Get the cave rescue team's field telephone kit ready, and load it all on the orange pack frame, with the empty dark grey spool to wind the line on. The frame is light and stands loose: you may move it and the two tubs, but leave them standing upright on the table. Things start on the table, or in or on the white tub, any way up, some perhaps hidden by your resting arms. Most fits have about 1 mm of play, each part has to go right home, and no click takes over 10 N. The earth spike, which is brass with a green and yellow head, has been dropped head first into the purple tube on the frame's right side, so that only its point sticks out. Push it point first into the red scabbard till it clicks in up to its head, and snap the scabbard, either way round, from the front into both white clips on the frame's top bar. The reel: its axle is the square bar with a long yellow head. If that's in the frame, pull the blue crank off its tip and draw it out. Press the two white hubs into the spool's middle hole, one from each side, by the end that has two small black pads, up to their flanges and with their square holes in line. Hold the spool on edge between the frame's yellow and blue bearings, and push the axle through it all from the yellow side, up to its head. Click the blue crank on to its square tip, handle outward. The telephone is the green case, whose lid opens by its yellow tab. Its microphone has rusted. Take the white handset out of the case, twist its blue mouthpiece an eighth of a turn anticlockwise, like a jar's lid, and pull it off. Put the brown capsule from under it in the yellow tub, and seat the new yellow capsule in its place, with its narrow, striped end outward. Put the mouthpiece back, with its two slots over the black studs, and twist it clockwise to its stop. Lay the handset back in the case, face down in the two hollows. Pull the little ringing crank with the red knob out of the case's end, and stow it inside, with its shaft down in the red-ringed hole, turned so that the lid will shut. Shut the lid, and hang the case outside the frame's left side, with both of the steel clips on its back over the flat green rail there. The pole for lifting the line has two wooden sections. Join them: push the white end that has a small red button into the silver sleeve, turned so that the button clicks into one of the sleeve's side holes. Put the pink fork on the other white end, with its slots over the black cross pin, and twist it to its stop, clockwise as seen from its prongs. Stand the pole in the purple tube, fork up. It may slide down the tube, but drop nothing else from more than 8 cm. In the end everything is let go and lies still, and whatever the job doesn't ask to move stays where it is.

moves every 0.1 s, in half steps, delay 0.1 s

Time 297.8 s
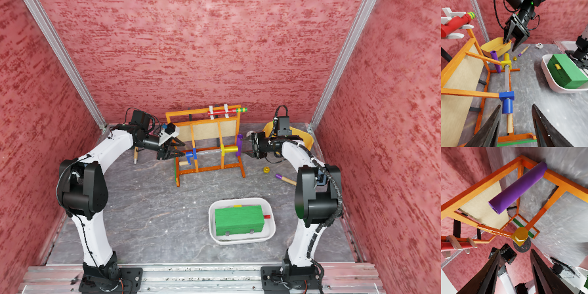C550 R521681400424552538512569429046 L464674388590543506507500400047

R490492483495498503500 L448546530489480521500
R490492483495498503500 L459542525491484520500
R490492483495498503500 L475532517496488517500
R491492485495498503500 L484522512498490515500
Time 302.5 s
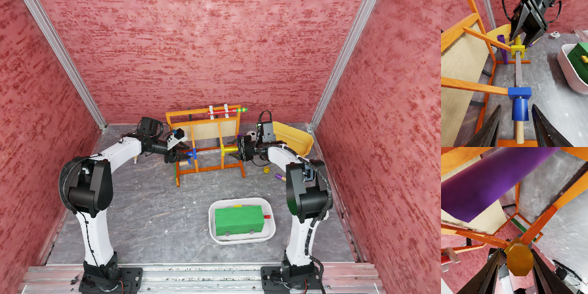C550 R508688401422550537511570429046 L467687394585550516517503401047

R502520511 L509516495
R502520511 L509516495
R502520511 L509516495
R504520510 L509516495
R504520510 L507514496
R504520510 L504510500
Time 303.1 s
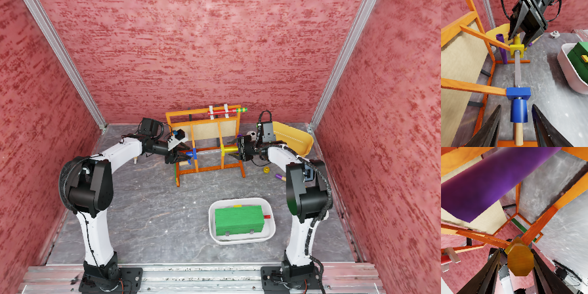C550 R508688401422550537511570429046 L468688394585550515516503401047

R504520510 L501506502
R504520510
R502518508
R501512506
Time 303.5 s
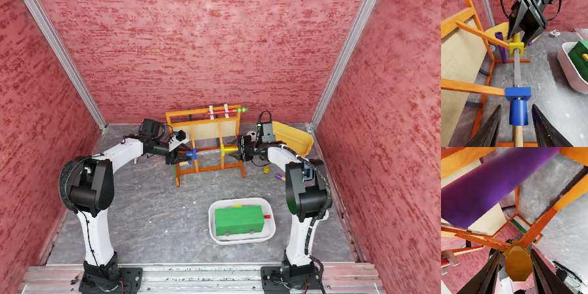C550 R508690402422551537511569429046 L468689394585551515516502401047

R500504504
hold
hold
hold
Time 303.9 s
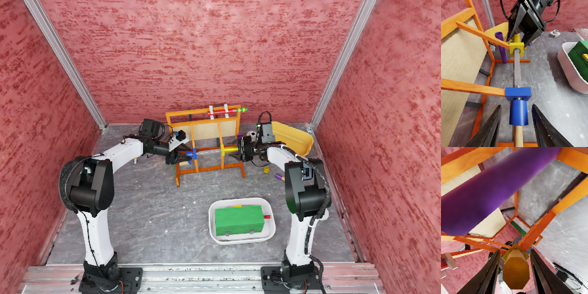C550 R508691403423551538511569429046 L468689394585550515516502401047

hold
R500500500500500500465 L500500500500500500465
R500498500500500500465 L500500500500500500465
R500500500500500500481 L500500500500500500482
R499498498500500500488 L500498500500500500489
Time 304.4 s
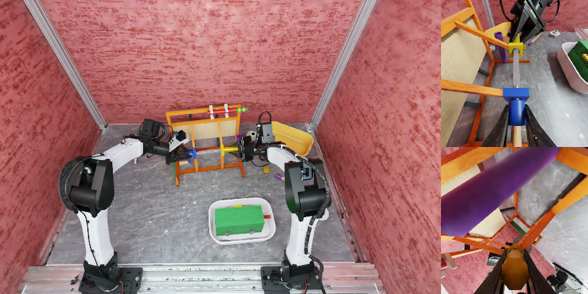C550 R508691403423551538511569429024 L468689394585550515516502401024

R499498498500500500488 L500498500500500500489
R500498500500500500488 L500498500500500500489
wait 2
R508500505501502497490 L494502501498498501490
R515502509501506497490 L488504503498496504490
R523504514501508494490 L477508505498494504490
R529506517500512493490 L470510504496492505490
R532508518502512492490 L463512501494492506490
R539508521502514492490 L454516502493490507490
R541510522501516490490 L447516502494490509490
R545510524501518490490 L442518501494488509490
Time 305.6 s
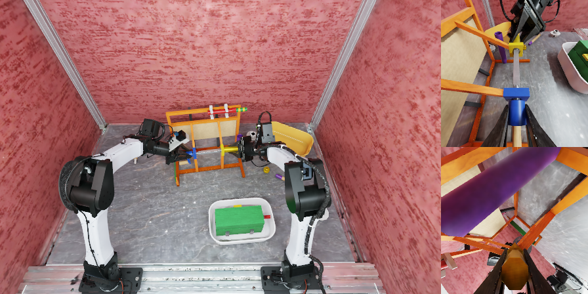C550 R508691403423551538511569429024 L468689394585551515516502401024

R545510524501518490490 L442518501492488510490
R545510524501518490490 L439518500491488508490
R545510524501518490490 L434518500490488511490
R544510522501516490490 L429518499490486511490
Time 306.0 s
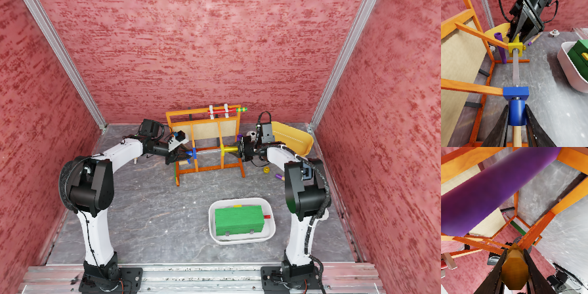C550 R508691403423551538511570429024 L468689394585550515515504401024

R541510522501516490490 L423518498489486509490
R539510521501514490490 L420518500489486509490
R538508519501514490490 L419518498487486510490
R540510520501514490490 L422518499487484510490
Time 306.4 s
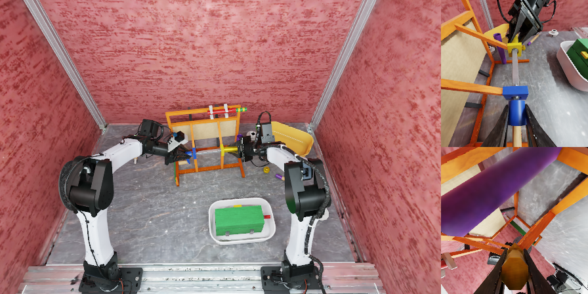C550 R507691403423551538511570429024 L467689393586549514514505401024

R541510522499516491490 L423518500488484512490
R543510521499516491490 L426518501488484512490
R543510521499516491490 L424518502488482512490
R544510522499516491490 L424518502488482512490
R544510522499516491490 L426518501488482512490
R544510522499516491490 L426518501488482512490
R543510521499516491490 L426518501488482512490
R543510521499516491490 L426518501488482512490
R543510521499516491490 L424518502488482512490
R544510522499516491490 L426518501487482513490
R543510521499516491490 L424518502487482513490
R543510521499516491490 L424518502488482512490
R500500500500500500490 L500500500500500500490
hold
L496502500
L493502500
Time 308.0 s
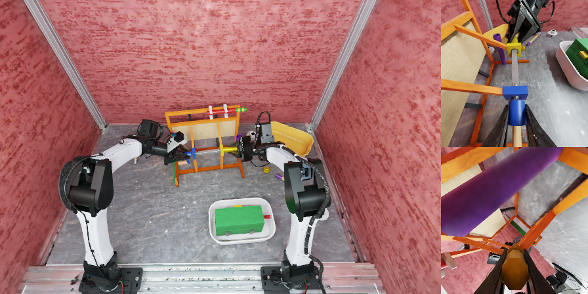C550 R507691402423551538512570429024 L467689393586549514513505401024

R512502504499504498490 L493504504495494503490
R519504507498506497490 L494506506491488508490
R529506513500510496490 L484510508489486509490
R537508517500512493490 L470512509490486511490
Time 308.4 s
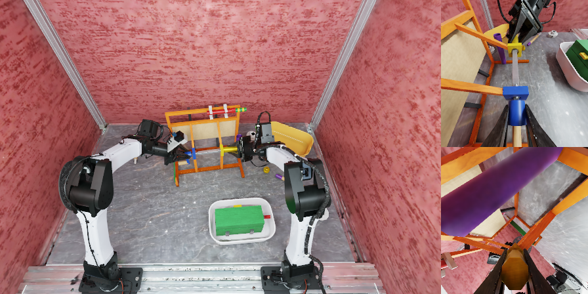C550 R507691403423551538512570429024 L467689393586549514515503401024

R541510522499516491490 L459516506491486512490
R548512525501518490490 L448518506492486514490
R553512526500520488490 L440520506492484514490
R557514528500522488490 L435522505491484515490
R557514528500522488490 L435522505491484515490
R557514528500522488490 L430522505491484515490
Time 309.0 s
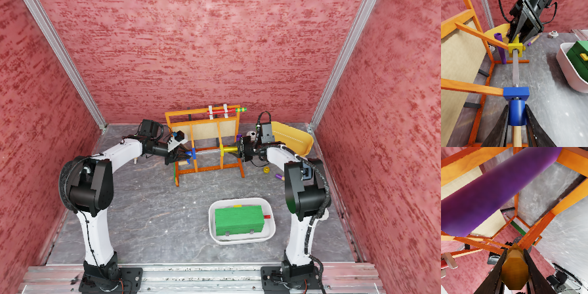C550 R508691403423551538512570429024 L467689394586549514515503401024

R557514528500522488490 L426520505489482513490
R553512526500520488490 L428520502491484515490
R528510516501514490490 L451512493495492510490
R500508504500506493490 L465510484494496509490
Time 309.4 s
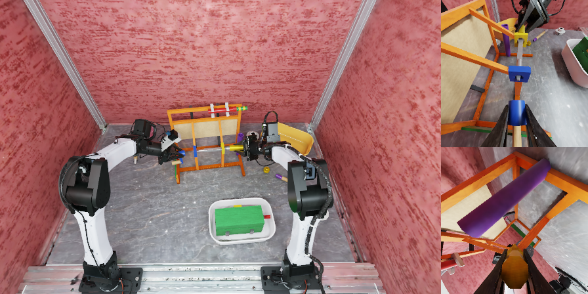C550 R514691405426552543508570429024 L460691396584552519521501402024

R498508504500504493490 L467510485494496509490
R498508504500504493490 L469510484493496507490
R498508504500504493490 L473510486493496507490
R498508504500504493490 L476510484493496507490
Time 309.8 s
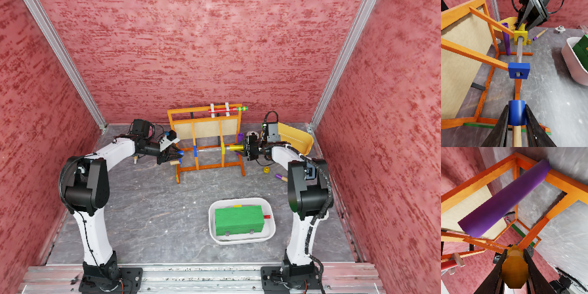C550 R515691405426552543508570429024 L458691396583552519521502402024

R498508504500504493490 L477510486493496507490
R498508504500504493490 L477510486493496507490
R498508504500504493490 L477510486493496507490
R498506504500504493490 L477510486493496507490
R498506504500504493490 L477508486493496507490
R498508504499504494490 L477510486493496507490
R498506504499504494490 L480510486493496507490
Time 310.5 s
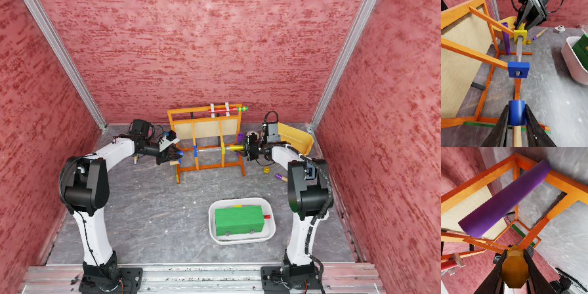C550 R515691405426552543508570429024 L458691395583553519521502402024

R498506504499504494490 L484508489494496506490
R498506504499504494490 L484508489493496504490
R498506504499504494490 L484508489493496504490
R498506504499504494490 L487508489493496504490
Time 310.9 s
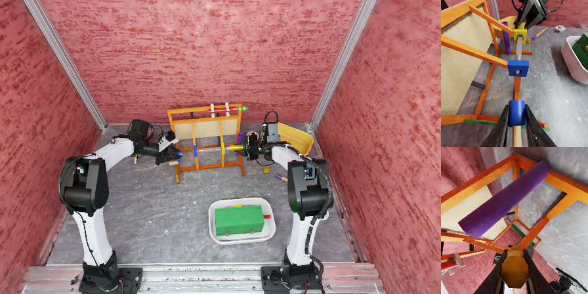C550 R515691405426552543508570429024 L457691395583553519521502402024

R498508504499504494490 L487508489493496504490
R498506504499504494490 L487508489493496504490
R498506504499504494490 L487508489493496504490
R498506504499504494490 L487508489493496504490
R498506504499504494490 L489508490493498504490
R498508504499504494490 L491508494494498506490
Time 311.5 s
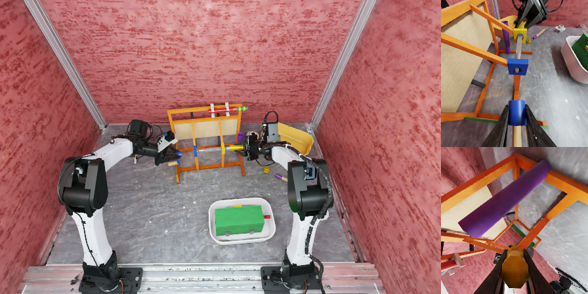C550 R515691406426552543508570429024 L456691394583553519522501402024

R498506504499504494490 L495508496496498505490
R498506504499504494490 L496506498
R498506504499504494490 L496506498
R498506504499504494490 L497506499
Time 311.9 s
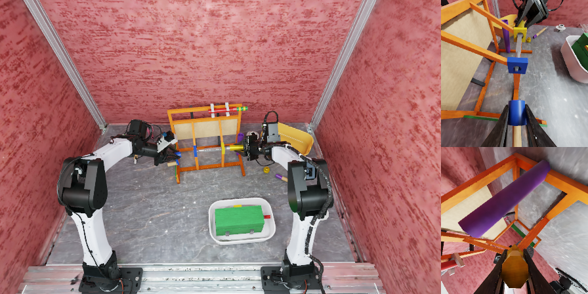C550 R515691406426552543508570429024 L456691394582554519522501402024

R498506504499504494490 L497506499
R498506504499504494490 L497506499
R498506504499504494490 L499506498
R499506503499504494490 L499506498
R498506504499504494490 L499506498
R498506504499504494490 L499506498
R498506504499504494490 L499506498
R489504497500500496490 L490498492499504498490
R480502494499498498490 L483492487502508496490
R479502492 L483492487501508494490
R472500489499494498490 L482488485503508493490
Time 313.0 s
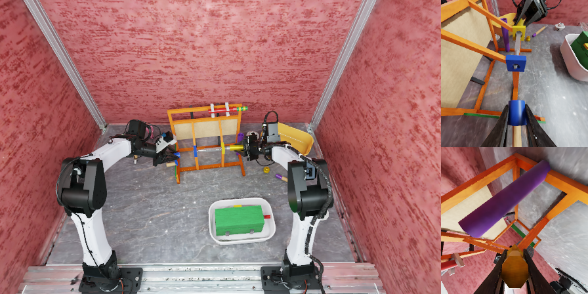C550 R515691406426552543508570429024 L454691393582554518521501402024

R468500487498492501490 L485484488505510492490
R466498483498490501490 L487482487506510491490
R467498485498490501490 L494482490506508491490
R462496481498488504490 L504476500510508489490
